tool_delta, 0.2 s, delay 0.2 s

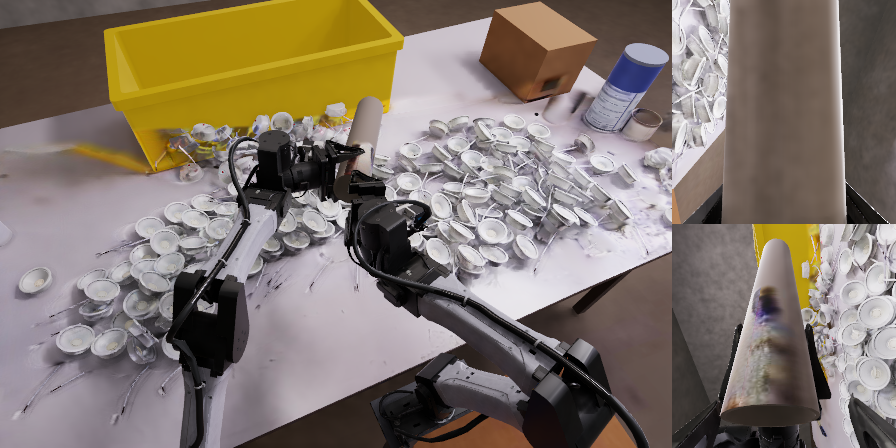R 37 581 517, -21 20 96, -5 98 -22, 92. L 43 588 601, 93 10 34, 3 -98 19, 70. Camera 874, 0 79 61, 100 0 0

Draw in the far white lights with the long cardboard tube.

R501493518502500498500 L500500500500500500458
